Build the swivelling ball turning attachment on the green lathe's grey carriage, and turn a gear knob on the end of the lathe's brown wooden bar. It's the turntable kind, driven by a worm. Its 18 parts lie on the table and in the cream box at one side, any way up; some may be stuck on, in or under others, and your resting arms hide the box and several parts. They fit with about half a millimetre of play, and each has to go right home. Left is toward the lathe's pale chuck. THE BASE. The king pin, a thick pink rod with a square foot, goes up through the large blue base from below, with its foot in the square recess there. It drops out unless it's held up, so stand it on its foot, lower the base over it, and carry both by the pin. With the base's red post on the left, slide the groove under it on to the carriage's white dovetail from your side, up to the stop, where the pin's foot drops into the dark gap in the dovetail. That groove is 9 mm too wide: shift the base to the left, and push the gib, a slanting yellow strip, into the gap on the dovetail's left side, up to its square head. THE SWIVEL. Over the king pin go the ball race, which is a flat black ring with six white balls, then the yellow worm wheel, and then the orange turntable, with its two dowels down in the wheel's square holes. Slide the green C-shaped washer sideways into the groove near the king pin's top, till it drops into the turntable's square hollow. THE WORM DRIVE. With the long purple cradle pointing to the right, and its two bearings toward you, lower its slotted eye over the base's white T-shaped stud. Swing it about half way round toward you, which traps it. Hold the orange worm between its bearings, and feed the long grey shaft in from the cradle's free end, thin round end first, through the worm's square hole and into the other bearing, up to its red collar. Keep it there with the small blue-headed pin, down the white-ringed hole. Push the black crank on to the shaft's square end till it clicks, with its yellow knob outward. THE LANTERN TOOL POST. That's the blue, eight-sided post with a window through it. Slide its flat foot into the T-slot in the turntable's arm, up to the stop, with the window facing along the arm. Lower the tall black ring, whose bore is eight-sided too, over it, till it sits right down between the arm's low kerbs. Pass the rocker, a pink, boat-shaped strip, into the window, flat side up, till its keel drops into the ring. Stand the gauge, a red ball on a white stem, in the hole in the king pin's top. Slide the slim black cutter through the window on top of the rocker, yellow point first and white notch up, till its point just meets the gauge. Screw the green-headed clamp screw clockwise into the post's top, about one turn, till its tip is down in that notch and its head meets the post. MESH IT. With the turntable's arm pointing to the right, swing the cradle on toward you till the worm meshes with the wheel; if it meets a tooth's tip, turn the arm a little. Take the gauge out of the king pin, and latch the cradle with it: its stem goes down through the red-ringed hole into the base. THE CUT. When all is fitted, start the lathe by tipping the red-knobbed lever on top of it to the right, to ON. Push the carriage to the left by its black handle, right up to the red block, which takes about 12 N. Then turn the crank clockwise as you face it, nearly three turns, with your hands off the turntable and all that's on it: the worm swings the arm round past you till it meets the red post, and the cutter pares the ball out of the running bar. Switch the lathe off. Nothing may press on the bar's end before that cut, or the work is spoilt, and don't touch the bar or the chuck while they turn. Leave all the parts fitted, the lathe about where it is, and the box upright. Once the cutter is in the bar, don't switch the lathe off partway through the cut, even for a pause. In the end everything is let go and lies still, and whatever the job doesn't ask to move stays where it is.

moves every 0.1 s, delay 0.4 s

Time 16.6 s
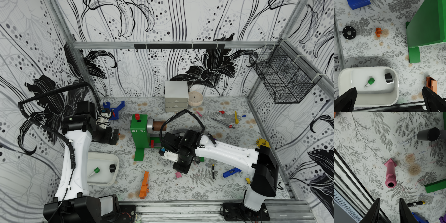C550 R519688321496600502541499591031 L430664347505593537599500486095

R527485485511498521500 L469531584529491504500
R511495493506498512500 L470529585530491503500
R500502499503498505500 L470527585531491503500
R492504504 L471526583532491502500
R492507506 L473525580532491501500
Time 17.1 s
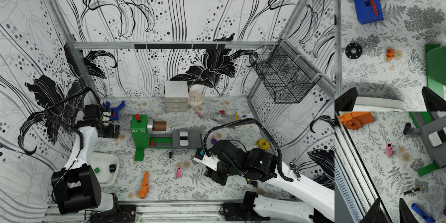C550 R543671310458588522544499590031 L421684369499587550600504495095

R492506506 L476522570531492500500
R493505506 L479518562530493500500
R494504505 L483509548527495500500
R496502504 L486504538524495500500
R497500502 L490493526518497501500
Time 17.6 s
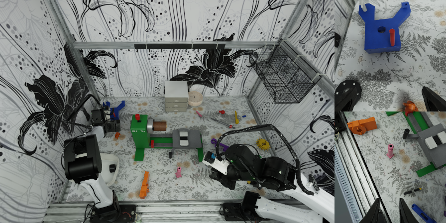C550 R546669308451584525543498590031 L412705396492571569600505506095

L494486518514498501500
L496484512510499501500
L497487508508499501500
L497491506505499501500
L497493504504499500500
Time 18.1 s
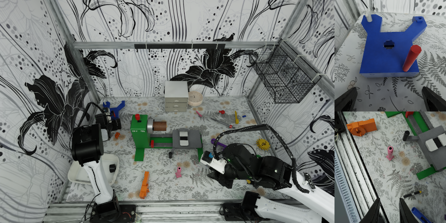C550 R544670309450583525542498591031 L407716409489556582599502513095

L498496503
L498498502
hold
hold
hold
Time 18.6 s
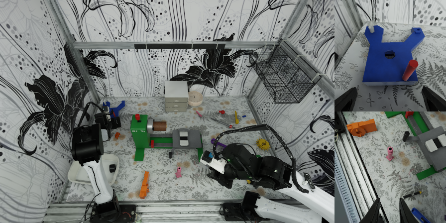C550 R544670309450583525542498591031 L406712411488551585599502513095

hold
hold
hold
hold
hold
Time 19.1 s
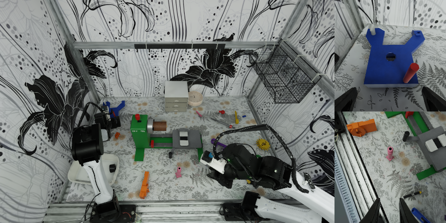C550 R544670309450583525542498591031 L406712412487549586599501514095

L500501500500503499500
L499503500500505497500
L499504500500508496500
L502504501501510495500
L506503503501510497500
L509502505501508498500
L509501508501507499500
L507500508501505500500
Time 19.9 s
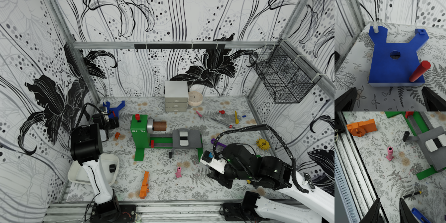C550 R544670309450583525542498591031 L404713411488550586599499514095

L506500508501505500500
L506502507500504500500
L508501506500504500500
L510501504500504500500
L511501502500504500500
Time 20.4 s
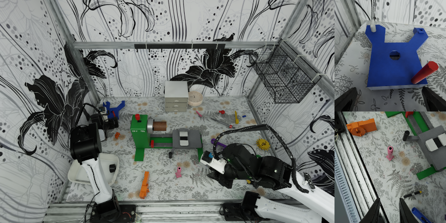C550 R544670309451583525542498591031 L403715413494550587600496509095

L511501502500503500500
L513501502500503500500
L514501503500503500500
L513502504500502501500
L509503505499500502500
L506504506499498502500
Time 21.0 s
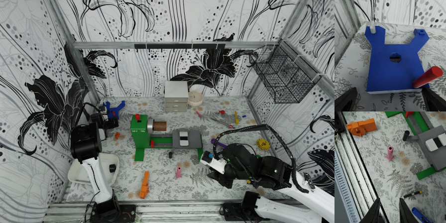C550 R544670309451583525542498591031 L403715414494549587600496509095

L505505507499497503500
L504506507499496503500
L503508506498496503500
L501509508498496502500
L499509510499497502500
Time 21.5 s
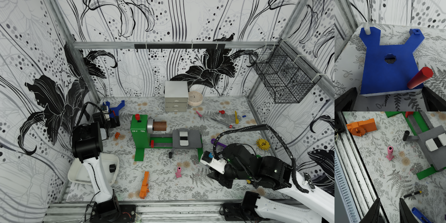C550 R544670309451583525542498591031 L405715416494549587600497508095

L500506508
L500505507
L501504507
L501503509500499501500
L501504509
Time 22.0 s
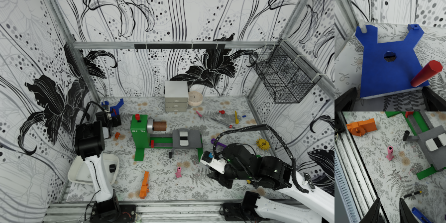C550 R544670309451583525542498591031 L405717419489549586599500512095

L501504509
L501505509499499501500
L502504507
L503503503
L504503501
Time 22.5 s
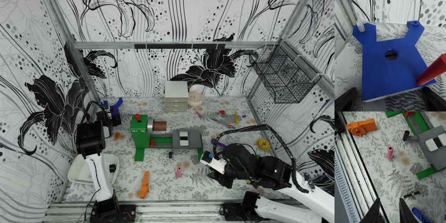C550 R544670309451583525542498591031 L403719421488549586599501514095

L504503500
L504503500
L505503500
L504503500
L504503500
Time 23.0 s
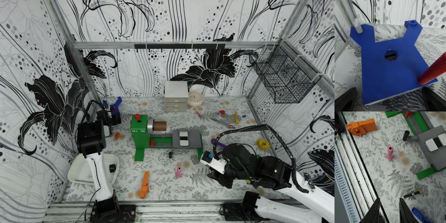C550 R544670309451583525542498591031 L403719423487548586599502514095

L503503499
L502503499
L502503499
L502503499
L502503499
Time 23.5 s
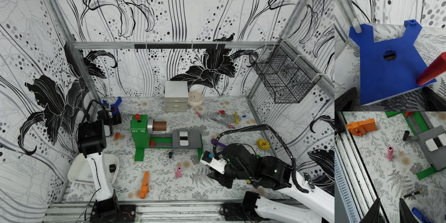C550 R544670309451583525542498591031 L403720424486549586599502515095

L502503499
L502503499
L501502499
L501502499
L501502499
L501503499
L501502499
L501502499
L501502499
L501502499
L501502499
L501502499
L500502499
L501498492
L503494485
L503491479
L503489477
L502487480
L500486487
L499484489
L499483490
L499482489
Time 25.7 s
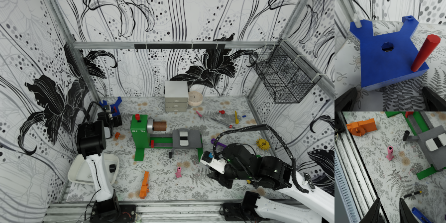C550 R544670309451583525542498591031 L405720419486550585599502515095

L499480490
L499479491503499500500
L498478493504499500500
L498478496504500501500
L497478499504500501500
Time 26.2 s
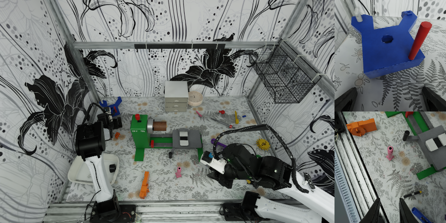C550 R544670309451583525542498591031 L406720415486552584599502515095

L497478500505500501500
L497478500505500501500
L497478500505500501500
L496478502505500501500
L496480505505500501500
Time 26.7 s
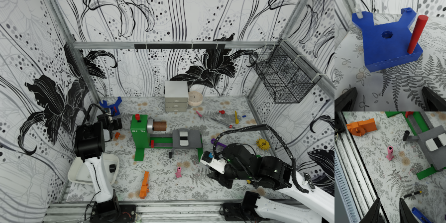C550 R544670309451583525542498591031 L406720413486553583599502515095

L498486505504500501500
L498493503
L498496503
L498496503
L498496503
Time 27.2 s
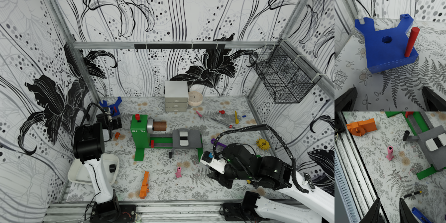C550 R544670309451583525542498591031 L407716412487552584599502514095

L498496503
L498497502
L498497502
L499498502
hold
hold
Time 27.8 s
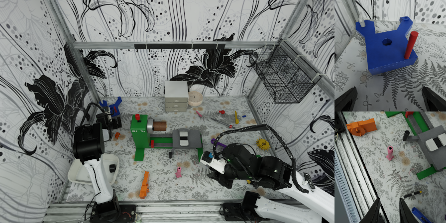C550 R544670309451583525542498591031 L407715412487551585599502514095

hold
hold
hold
hold
L501500505500495501500
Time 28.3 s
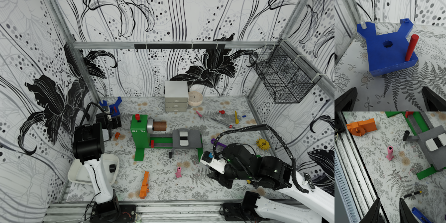C550 R544670309451583525542498591030 L406714413486550585599502515095

L503499510500490502500
L503499514500484501500
L507504514498481499500
L504513509496479497500
L500522503494479496500
L495529495493483496500
L494530491492488497500
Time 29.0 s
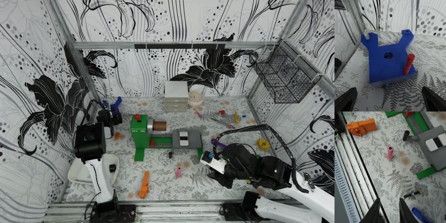C550 R544670309451583525542498591030 L407708418479545587598504521095

L494528489493492498500
L496526491493495499500
L498525493494496499500
L499525493494497499500
L500522494494498499500
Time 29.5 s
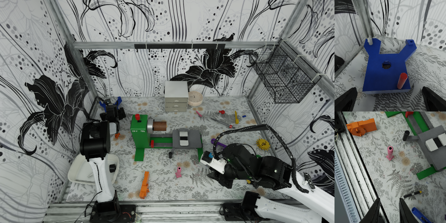C550 R544670309451583525542498591030 L409706422467544583593501537095

L501514495496499500500
L501505497
hold
hold
hold
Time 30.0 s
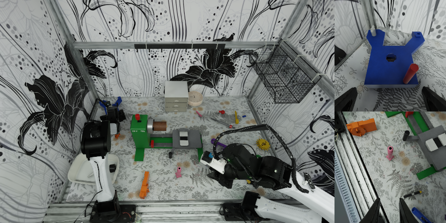C550 R544670309451583525542498591030 L408712421464549580592502540095

hold
L500501500500503498500
L499502500501506497500
L498503500501509495500
L498503501502510495500
L496501503502508496500
L498500506502506498500
L501501507502505499500
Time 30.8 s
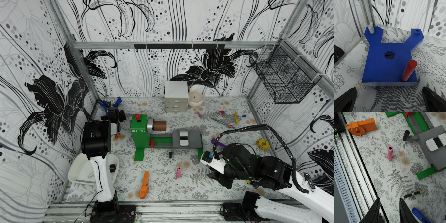C550 R544670309451583525542498591030 L409713420465549580592501539095

L500502509502504500500
L498499511502504500500
L496495513503503500500
L498492512504503500500
L499492510503502500500
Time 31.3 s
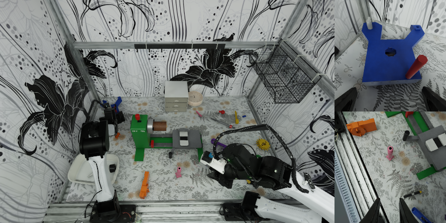C550 R544670309451583525542498591030 L407715420472551581594497535095

L501494508503502500500
L502494509503502500500
L503494509502502500500
L503493510503502500500
L502494511502501501500
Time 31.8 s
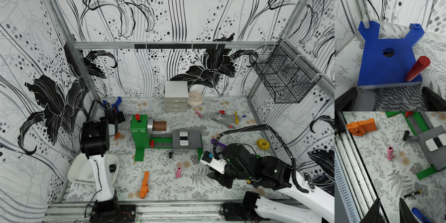C550 R544670309451583525542498591030 L407716421473551581594497533095

L501497511501499501500
L500499511501498502500
L498500509500497503500
L497500509500496503500
L497500509500496502500
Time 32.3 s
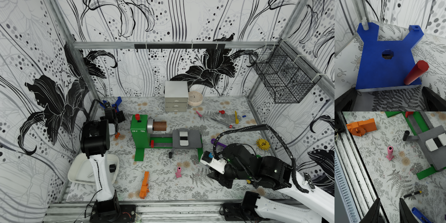C550 R544670309451583525542498591030 L408716423473551582594497533095

L495500511500497502500
L493502512500497501500
L494501510
L494502509
L494502508
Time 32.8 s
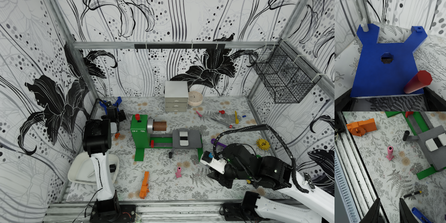C550 R544670309451583525542498591030 L407717426468550580593500537095

L493502510500499501500
L492502510
L492502510501499501500
L493502509
L494502507
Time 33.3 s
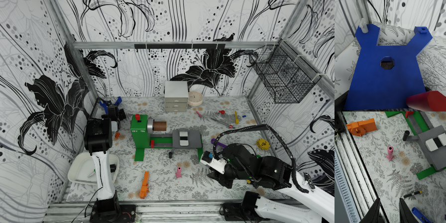C550 R544670309451583525542498591030 L406719428466550579592501539095

L495502505
L496502503
L496502503
L496502503
L496502503
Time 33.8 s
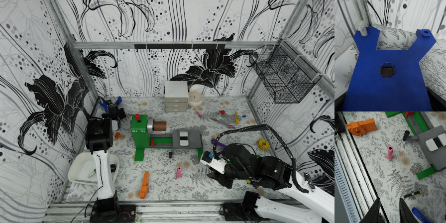C550 R544670309451583525542498591030 L405720431464549579592502540095

L497502502
L498503500
L499502500
L500502499
L500502499
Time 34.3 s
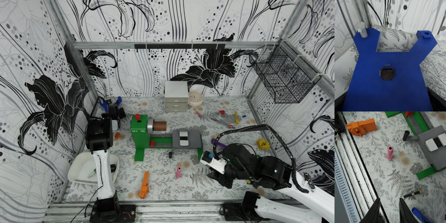C550 R544670309451583525542498591030 L404720432464549580592502540095

L501502499
L501502499
L501502499
L501502499
L501502499
L501502499
L501502499
L501502499
L501502499
L500502499
L500502499
L501502499
L500502499
L501502499
L501502499
L500501499499499500481
L500501499499499500481
L501496499499499500486
L501491499499499500486
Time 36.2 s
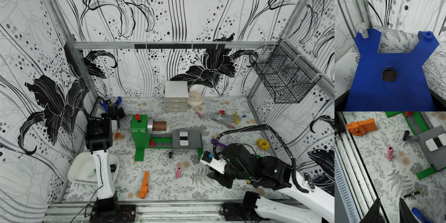C550 R544670309451583525542498591030 L403720432464549580592502540095

L500476499499499500486
L500461499
L500462499
L500463501
L499465504505499500490
L499466506506499501490
